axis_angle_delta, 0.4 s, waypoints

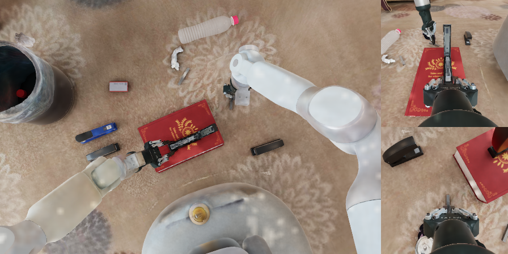R 459 -240 12, -13 5 -99, 39 92 0, 9. L 356 26 66, 6 -70 -71, -100 -8 0, 31. Camera 333 -23 1120, 7 -3 -100, -31 -95 1

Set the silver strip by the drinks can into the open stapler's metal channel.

right position: 0.0 0.3 5.7; rotation: 0.02 -0.24 -0.97 0.7; gripper: 0.0
left position: 0.0 0.0 0.0; gripper: 0.0
